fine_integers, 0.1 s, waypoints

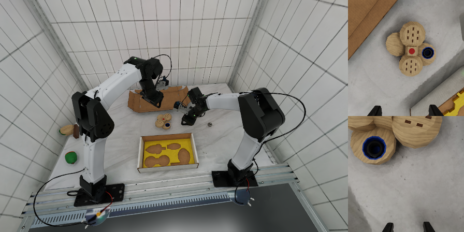R 329 -114 52, 23 43 -87, 85 -52 -3, 29. L 358 38 185, 16 -16 -97, -72 -70 0, 44. Camera -164 -1 675, 66 -7 -75, -11 -99 0
32890,-11436,5250,-24452,-13657,-6203,2877,35823,3832,18480,27999,-11842,3208,4420

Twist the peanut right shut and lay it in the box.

32729,-12516,7114,-24235,-13942,-6627,2732,36440,2632,13489,28112,-12251,2857,4478
